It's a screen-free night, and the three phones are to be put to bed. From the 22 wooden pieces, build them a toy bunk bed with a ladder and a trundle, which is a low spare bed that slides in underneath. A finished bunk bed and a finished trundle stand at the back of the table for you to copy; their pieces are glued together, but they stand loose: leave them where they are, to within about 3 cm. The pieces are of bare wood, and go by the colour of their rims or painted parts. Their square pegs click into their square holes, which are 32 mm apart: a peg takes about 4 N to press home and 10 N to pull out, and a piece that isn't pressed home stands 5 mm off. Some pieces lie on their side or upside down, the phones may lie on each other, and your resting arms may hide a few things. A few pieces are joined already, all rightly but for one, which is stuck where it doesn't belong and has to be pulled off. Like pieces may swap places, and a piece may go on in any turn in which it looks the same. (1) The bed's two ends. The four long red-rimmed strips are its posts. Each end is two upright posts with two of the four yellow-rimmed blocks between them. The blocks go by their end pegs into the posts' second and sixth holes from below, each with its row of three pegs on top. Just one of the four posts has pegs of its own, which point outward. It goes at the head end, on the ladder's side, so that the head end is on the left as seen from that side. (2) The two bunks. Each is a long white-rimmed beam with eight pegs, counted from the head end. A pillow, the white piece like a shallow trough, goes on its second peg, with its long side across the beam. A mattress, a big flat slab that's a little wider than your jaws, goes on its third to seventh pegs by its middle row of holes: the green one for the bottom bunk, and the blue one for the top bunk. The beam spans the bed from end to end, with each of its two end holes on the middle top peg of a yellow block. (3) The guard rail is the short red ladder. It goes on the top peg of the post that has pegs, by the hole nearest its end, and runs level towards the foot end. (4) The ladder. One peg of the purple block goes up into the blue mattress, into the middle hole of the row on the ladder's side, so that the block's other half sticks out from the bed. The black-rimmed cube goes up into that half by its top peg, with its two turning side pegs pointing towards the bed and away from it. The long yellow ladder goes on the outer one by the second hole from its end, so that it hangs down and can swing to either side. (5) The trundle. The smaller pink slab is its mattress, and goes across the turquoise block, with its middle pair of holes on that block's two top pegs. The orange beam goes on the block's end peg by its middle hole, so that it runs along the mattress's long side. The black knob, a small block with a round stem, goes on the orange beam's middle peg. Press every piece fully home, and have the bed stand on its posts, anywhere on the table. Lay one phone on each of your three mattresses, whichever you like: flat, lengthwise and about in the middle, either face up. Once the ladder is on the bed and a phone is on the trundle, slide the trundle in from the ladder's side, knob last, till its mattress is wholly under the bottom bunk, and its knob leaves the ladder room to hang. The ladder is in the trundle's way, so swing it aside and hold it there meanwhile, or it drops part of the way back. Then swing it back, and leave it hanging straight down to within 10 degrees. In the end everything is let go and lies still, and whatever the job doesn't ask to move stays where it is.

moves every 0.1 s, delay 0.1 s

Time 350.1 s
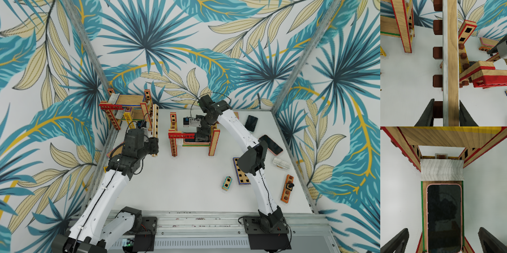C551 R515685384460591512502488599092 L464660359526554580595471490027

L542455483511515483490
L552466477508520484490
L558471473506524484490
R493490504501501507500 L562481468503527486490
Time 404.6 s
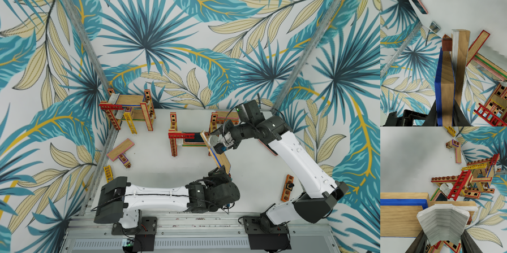C551 R530645349434570526450433555043 L540665325540536584422561511016

R504494498 L500497501
R503495498 L499498501
R502497498 L498499502
R501498499 L498500502
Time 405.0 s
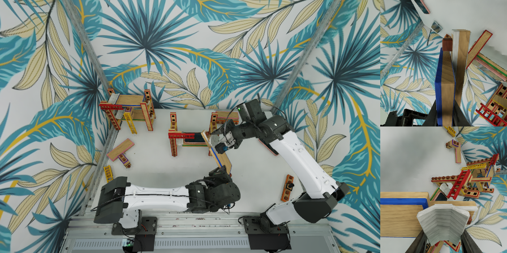C551 R531644349434570527450433554043 L541664325541536584422562511016

R501498499 L498501502
R501498499 L498501502
R501498499 L498501502
R501498499 L498501502
R501498499 L498501502
R501498499 L498501501
R501498499
R501498499
R501498499 L498501501
R501498499501500500523
R501499499501500500523
R501498499501501500521
R499499502
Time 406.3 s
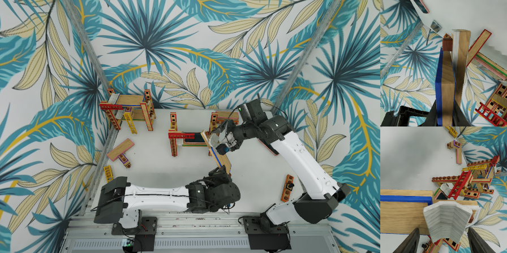C551 R532643347434571527448432552064 L540664325540536585422561511016

R497501504
R496503505
R496503505
R497503504
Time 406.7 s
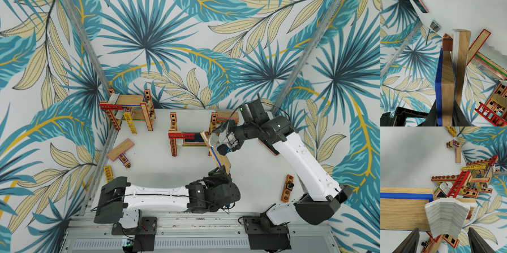C551 R532643348435570528449432552064 L540664325540536585422561511016

R497503504
R498504503
R498505502
R499505501
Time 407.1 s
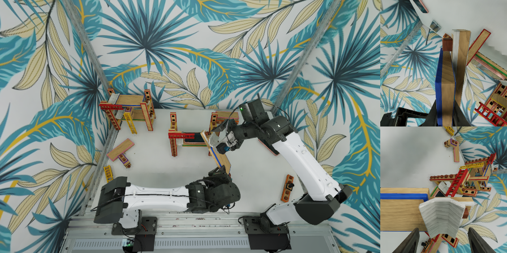C551 R532643349434570529451431553064 L540664325540536585422561511016

R500503500
hold
hold
hold
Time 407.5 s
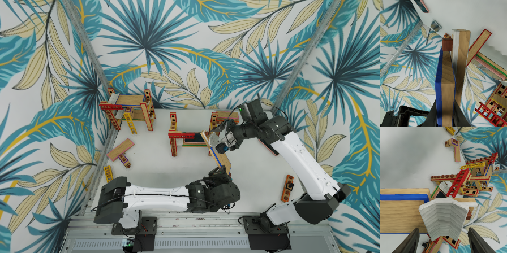C551 R531644349435570528450432554064 L540664325540536585422562511016

hold
R509495491497499498500
R518489484494499497500
R525479487493504499500
R528472493495509502500
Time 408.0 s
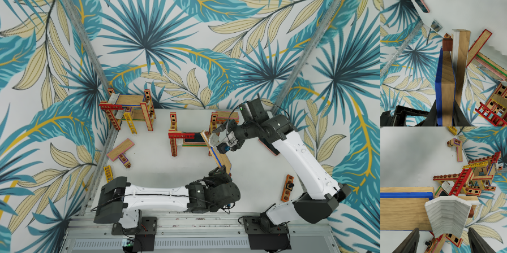C551 R535641348437572528451435557064 L540664325540536584422562511016

R535487499490518503500
R541504504485525503500
R545515505481530503500 L505484509502498491490
R545517502481532503500 L510467518503496482490
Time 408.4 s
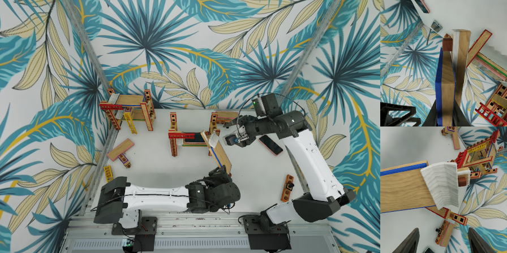C551 R547641351442575534467441574064 L541663325541535584423563511016

R543517500482533503500 L508450526504494474490
R543517499483535504500 L505437531505492470490
R543518498484536504500 L501428534506491466490
R543519498485536504500 L498425536507490464490
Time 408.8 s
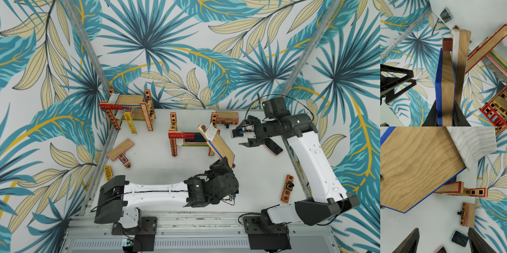C551 R561648352453580537497457590064 L542651333541523588439579507016

R542518497486536504500 L492439541507489467490
R541519497487537505500 L488454544506487470490
R540519495488537505500 L486469543504488475490
R539519493489537505500 L489479540503488477490
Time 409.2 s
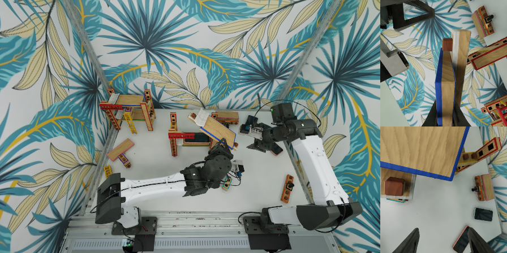C551 R575657351465586538533473591064 L537638347532508594461592505016

R539517492490537505500 L492488537503489479490
R539518491490538504500 L494495536503490480490
R538518488491538504500 L492501537503490481490
R537519486491538504500 L489504539503489482490
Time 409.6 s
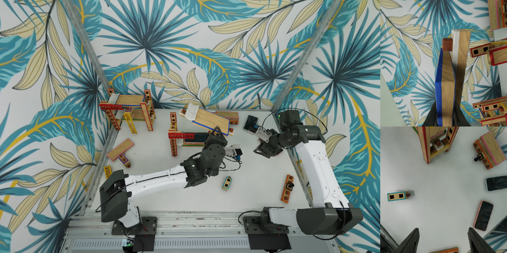C551 R587665348477590537565486574064 L532636358522501598477597504016

R536519484492538504500 L487508538503489483490
R536519483492539504500 L487512537503490484490
R534519481493537504500 L488514534503491486490
R532519479493536503500 L488517531502492488490
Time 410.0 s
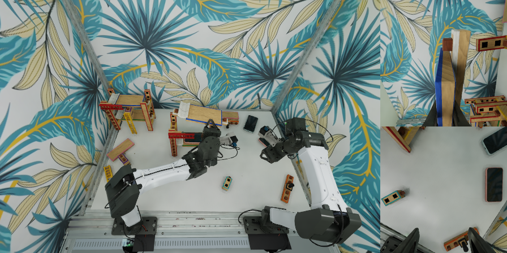C551 R598673343487593533589496545064 L526638370509497600491600504016

R526516480495529502500 L489520526502494490490
R520514481496523501500 L491522523502495492490
R512507488499514500500 L494523519501496493490
R506501493501508500500 L497523516501497495490
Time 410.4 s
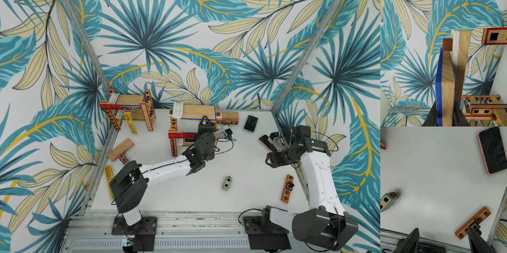C551 R604679336494596528598501520064 L521642377501495600499600505016

R503496498502504499500 L500525511501499496490
R502495498502502499500 L501527508501500497490
R501496498 L504535506499501500490
R501496498 L506541504498501502490
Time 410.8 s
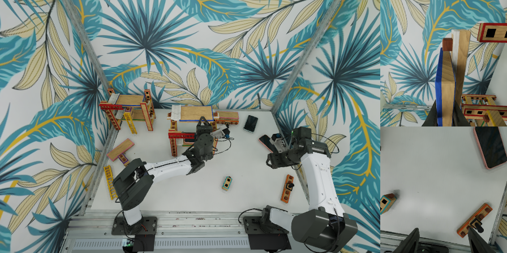C551 R605679336494596529598501517064 L520647378499494600502600506016

R501496498 L506533504498501502490
R501498499 L505523504
L505512503
L504508503
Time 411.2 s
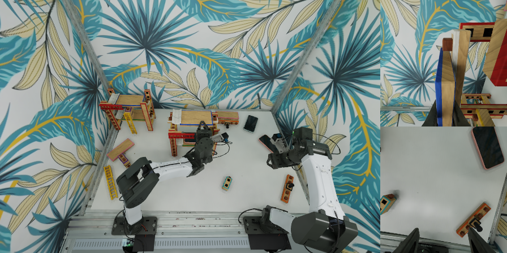C551 R605678336495595530599500517064 L520653378499496600499600504016

L504509503
L504510503
L504510503
L503509503
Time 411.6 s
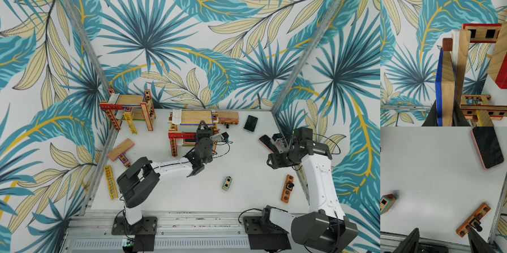C551 R605678336495595530599499517064 L521654379499495600501600505016

L502505502
hold
hold
hold
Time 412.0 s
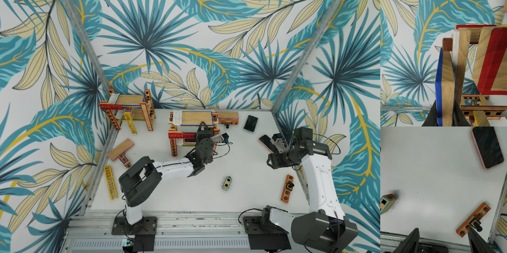C551 R605678336495595530599499517064 L521656379499496600500600504016

hold
hold
hold
hold
hold
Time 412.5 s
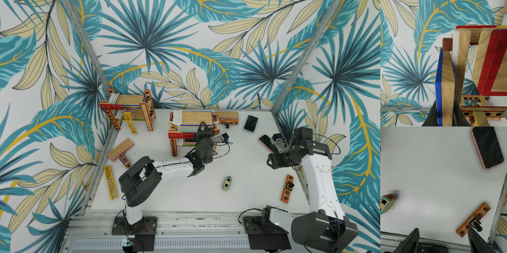C551 R605678336495595530599499517064 L521656379499496600500600504016

L499504500500499499490
L499508500501499498490
L499508500
L499511500
L499510500499499500490
L499509500
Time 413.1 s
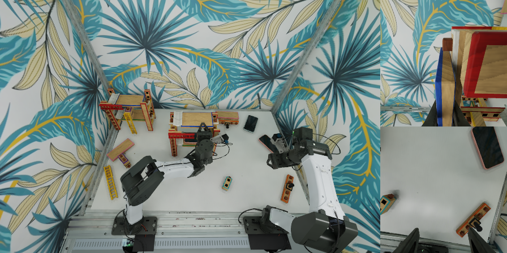C551 R605678336495595530599499517064 L521658379499495600501600505016

L499510500499499501490
L499512500
L499511500
L499507500
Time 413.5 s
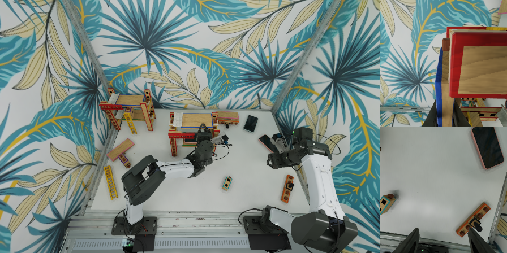C551 R605678336495595530599499517064 L521661379499496600500600504016

L499504500
L498502499
L498502499
L498503500
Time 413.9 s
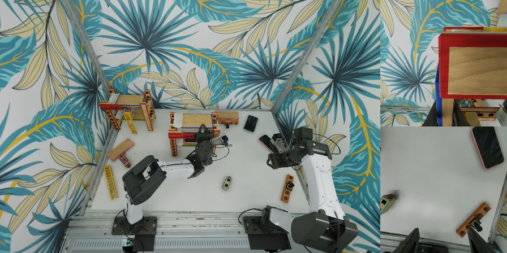C551 R605678336495595530599499517064 L521661379499496600501600504016

L499502500
L499502500
hold
hold
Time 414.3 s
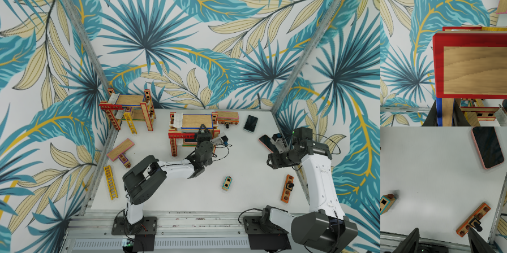C551 R605679336495595530599500517064 L522661379499496600500600504016

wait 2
L500503500
L501506500500500499490
L501506500
L502507500
L502506499500500500490
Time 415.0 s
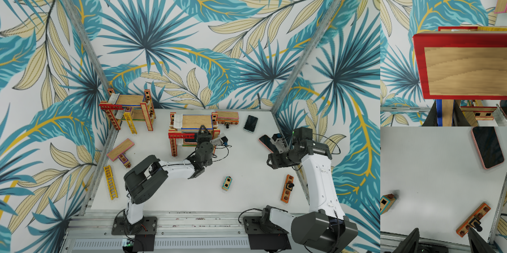C551 R605679336495595530599500517064 L522664379499497600500600503016

L502507499
L502508499499500501490
L502505499
L502502499
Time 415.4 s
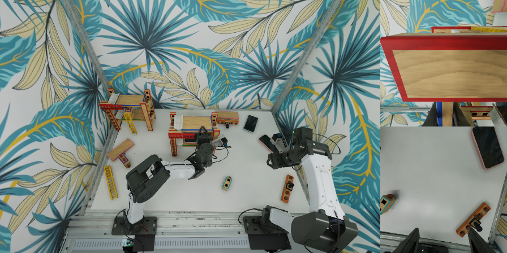C551 R605679336495595530599500517064 L522666380499497600499600503016

L502500499
L502500499
hold
L502501499
L502502499
L501502499
L501502499
L502501499
L502501499
L502501499
L502501499
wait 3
L502500499500501499490
L502500499
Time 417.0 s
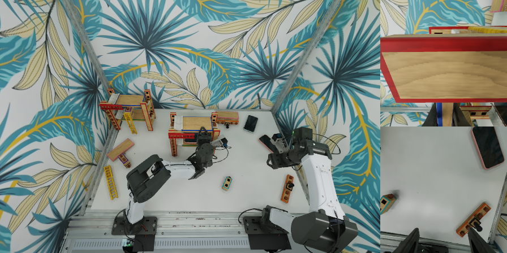C551 R605679336495595530599500517064 L522666379498497600499600503016

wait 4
L500502500
L500505500
L500506500
L500507500
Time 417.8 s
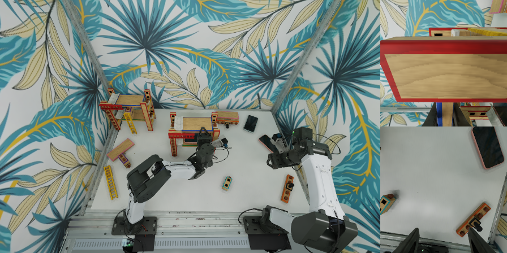C551 R605679336495595530599500517064 L522667379499498600500600502016

L499504500
L499504500
L499504500
L499504500
L499504500
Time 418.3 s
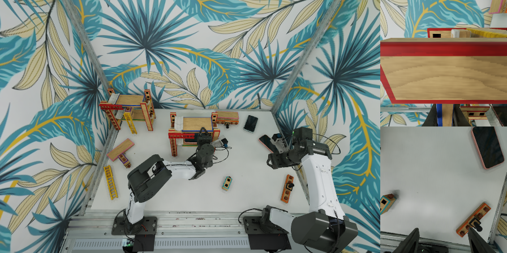C551 R605679336495595530599500517064 L522667379498497600500600503016

L499504500
L499504500
L499504500
L499503500
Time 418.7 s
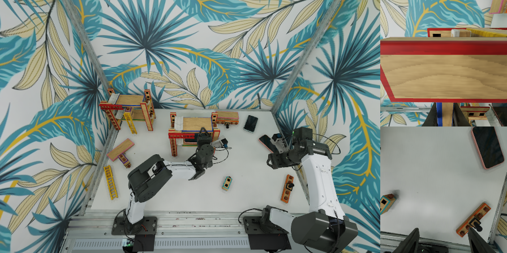C551 R605679336495595530599500517064 L522668379499497600501600503016

L499502501
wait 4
L499512499498500503490
L499525498495500506490
L498535498493500509490
L497544497490500512490
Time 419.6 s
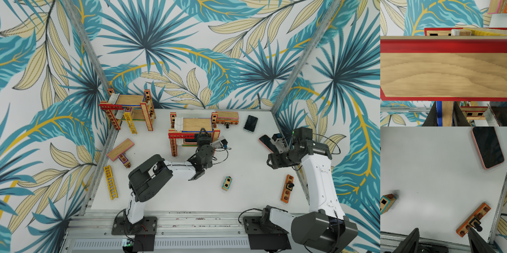C551 R605679336495595530599500517064 L522669379499497600500600503016

L497552497488500515490
L496557496487500517490
L496561496486500518490
L496560496486500518490
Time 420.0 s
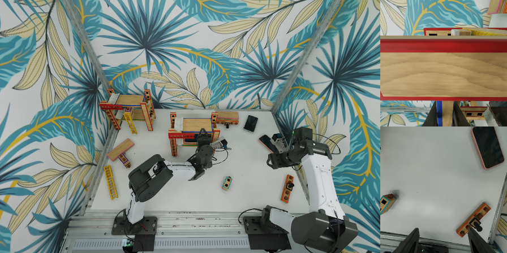C551 R605679336495595530599500517064 L522669379499497600500600503016

L495563496485499519490
L494563496485499519490
L494566495484499520490
L494569495484499521490
L494572495483499522490
L494572495483499522490
L493572495483499522490
L494572495483499522490
L494572495483499522490
L493572495483499522490
L493572495483499522490
L494572495483499522490
L494572495483499522490
L494572495483499522490
L494572495483499522490
L494572495483499522490
L494572495483499522490
L494572495483499522490
L500500500500500500490
hold
L500503500
L500504500
L501500500
L502496500
L502496500
L502496500
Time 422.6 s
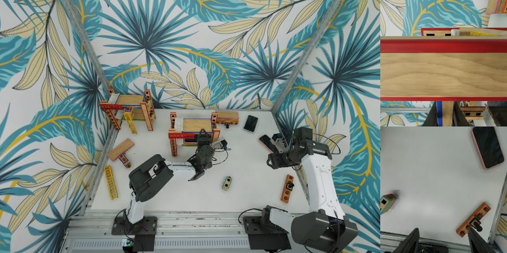C551 R605679336495595530599500517064 L522670379499498600500600502016

L502496500
L501496500
L501497500
L501497499
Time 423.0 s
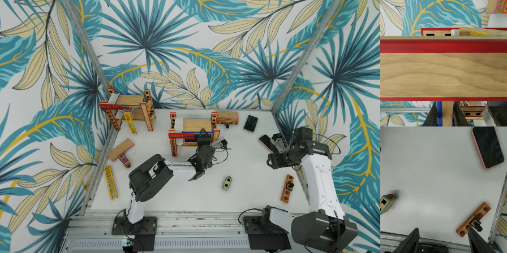C551 R605679336495595530599500517064 L522670379499498600500600502016

L501497499
L501497499
L501497499
L501497499
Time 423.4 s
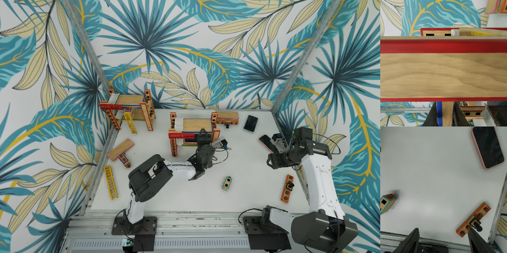C551 R605679336495595530599500517064 L522670379499499600500600501016

L501497500
L500497500
L500497500
L500497500
L500497500
L500497500501500501523
L500498500501500501523
L500497500501500500520
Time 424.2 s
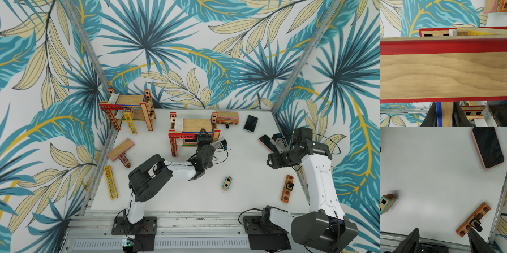C551 R605679336495595530599500517064 L522670379499499600495600500037

L500496500502500496500
L500497500502500495500
L500497500502500495500
L499497500501500495500
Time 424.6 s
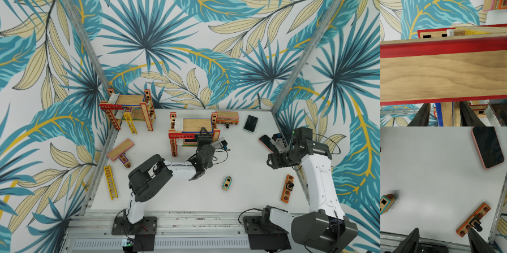C551 R605679336495595530599500517064 L522670379499499600494600501038

L499499500501500496500
L500500500500500497500
hold
hold
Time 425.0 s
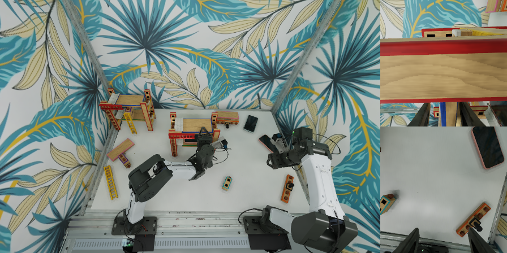C551 R605679336495595530599500517064 L522669379499498600498600502038

hold
hold
R510497522506505497500 L498500491500499500500
R521494545512510493500 L497500481501497500500
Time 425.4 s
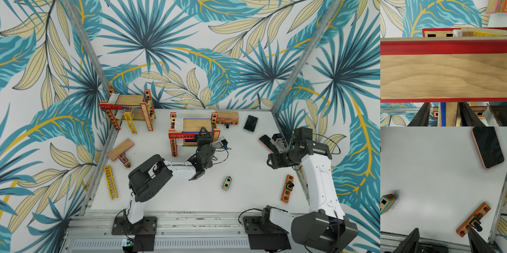C551 R605679336495595530599499516064 L522669379499498600499600502038

R527496567516514491507 L498502474500498501500
R530496581518516490507 L497507472499498503500
R526497587520516490512 L497507476497499506500
R524497591521516491508 L497505480497499508500
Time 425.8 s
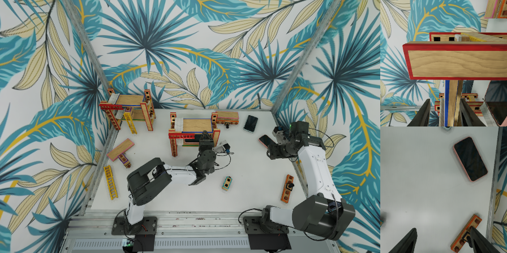C551 R613682355506592538600492504074 L524668371500497600500600503038

R520497591523517492510 L499501485496500511500
R518497593525518493507 L501499489496501514500
R514499592526518494512 L502495497494502518500
R511499592528519495509 L504490503494502520500
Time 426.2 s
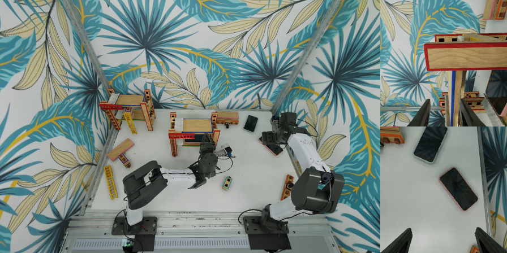C551 R617688379518585549598486489087 L525665367502499600495600501038

R508500591529519497506 L504472510495502516500
R505501590531520498500 L503458515496502513500
R500504588532520499500 L497456518496502508500
R497507585533520500500 L491460520496502506500
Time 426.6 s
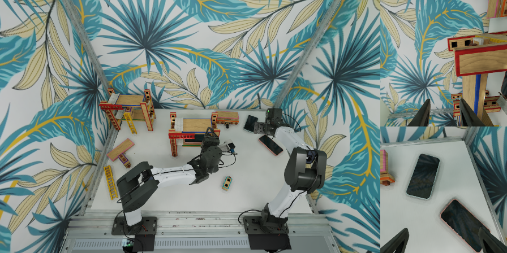C551 R618697404528574561595488471092 L527650369504500600489599500038

R490518576529517502500 L479477528493499502500
R485527568525514503500 L473490535491498498500
R487529556519510502500 L457502544489494493500
R490528547515507501500 L444508549487491489500
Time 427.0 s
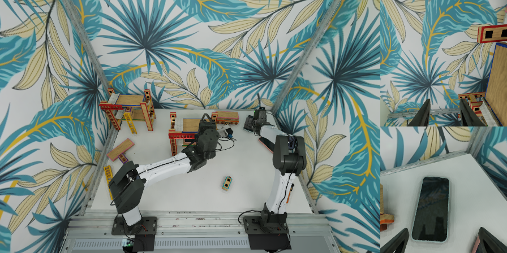C551 R613712423534565568591495459092 L519639380500504600495600496038

R504516540512506500500 L434509547487489484505
R517507537511506499500 L431506543487488480505
R516497527510505499500 L429511536487488477505
R512492517508504499500 L428516532486487476500
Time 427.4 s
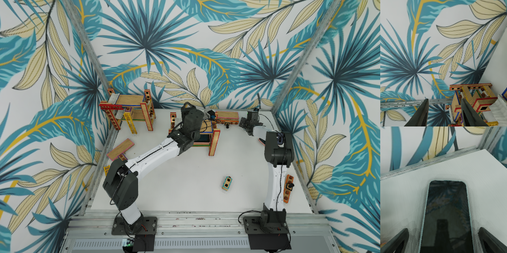C551 R614720433535561571590498457092 L496638396486514598516598488043

R509492509506504499500 L428532525483486475500
R505493508506503499500 L428542520481485474500
R503494508505503499500 L430554511479484473505
R503495507505503499500 L431561505478482472505
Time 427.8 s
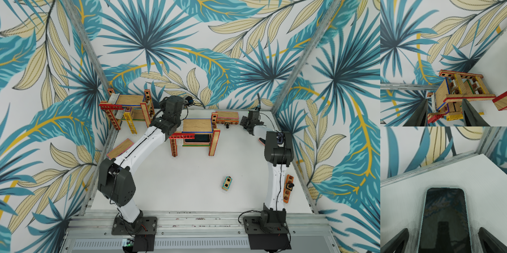C551 R615719434536560572590498456093 L471643404475531592544588482046

R503496505504502499500 L435566497477481472505
R502498503503502499500 L438568492477479471500
L443569485476478471500
L446569480476476471500
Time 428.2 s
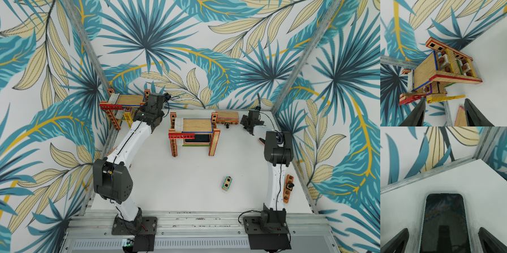C551 R616718435539556573589499454093 L448657404468554578571568481050

L451567473477475472500
L455563469477474472500
L460560464478473472500
L463557461478472472500
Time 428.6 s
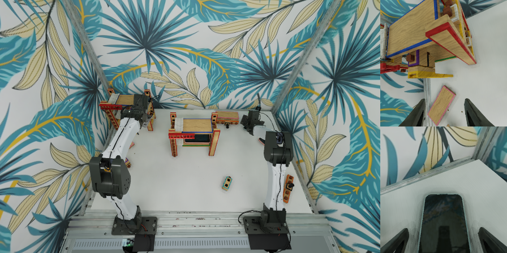C551 R616718435539556573588499453093 L432671397468575558590544494050

L467553457479471473500
L471549455479470474500
L476544453479469475500
L478542452480469475500
